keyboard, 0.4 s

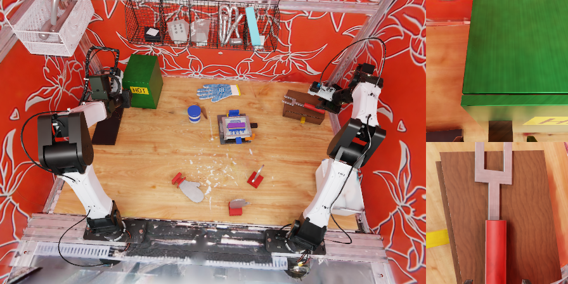R 465 741 628, -29 85 45, 39 -32 86, 34. L -348 743 658, 8 61 79, 100 0 -9, 44. Camera 857, 2 86 50, 100 -2 0

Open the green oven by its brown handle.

R> x1 L> a3 f6 s5 k1 e1 x5
